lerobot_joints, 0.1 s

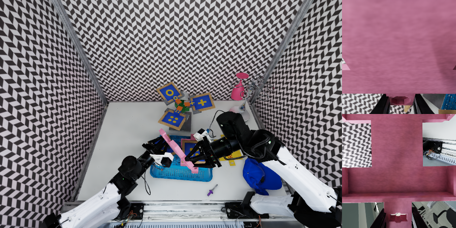R joints 48 71 91 -60 -48 77, 101 -5 384, -22 87 -43, -22 -48 -85, 32. L joints -43 44 21 32 -1 61, 235 89 297, 73 -67 16, -24 -46 -86, 32. Camera -107 58 905, 63 1 -78, -1 -100 -1
{"right_j1.pos": 48.3, "right_j2.pos": 71.3, "right_j3.pos": 90.9, "right_j4.pos": -59.7, "right_j5.pos": -48.3, "right_j6.pos": 76.9, "right_grip.pos": 34, "left_j1.pos": -42.8, "left_j2.pos": 43.7, "left_j3.pos": 21.3, "left_j4.pos": 31.8, "left_j5.pos": -0.8, "left_j6.pos": 60.9, "left_grip.pos": 34}

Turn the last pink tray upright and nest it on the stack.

{"right_j1.pos": 48.3, "right_j2.pos": 71.3, "right_j3.pos": 90.9, "right_j4.pos": -59.7, "right_j5.pos": -48.3, "right_j6.pos": 76.9, "right_grip.pos": 0, "left_j1.pos": -42.8, "left_j2.pos": 43.7, "left_j3.pos": 21.3, "left_j4.pos": 31.8, "left_j5.pos": -0.8, "left_j6.pos": 60.9, "left_grip.pos": 61}
